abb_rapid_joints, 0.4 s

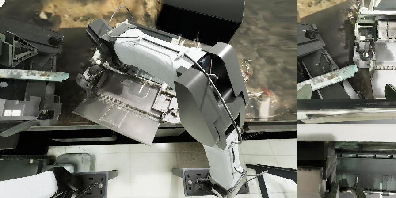R joints 42 126 105 -51 24 62, 413 48 75, 47 -13 -87, -39 -92 -7, 21. L joints 28 87 91 -68 30 45, 343 313 263, 57 -27 -77, -42 -91 1, 92. Camera 59 0 553, 40 -3 -92, -3 -100 2
T_ROB_R: MoveAbsJ [41.8,126.3,104.5,-51.1,24.1,62.1], vmax, fine, tool0;
T_ROB_R: g_MoveTo 20.5;
T_ROB_L: MoveAbsJ [27.6,87.3,91.4,-68.0,30.2,44.8], vmax, fine, tool0;
T_ROB_L: g_MoveTo 92.2;

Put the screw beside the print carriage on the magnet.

T_ROB_R: MoveAbsJ [40.9,124.1,102.1,-52.1,24.6,60.6], vmax, fine, tool0;
T_ROB_R: g_MoveTo 21.1;
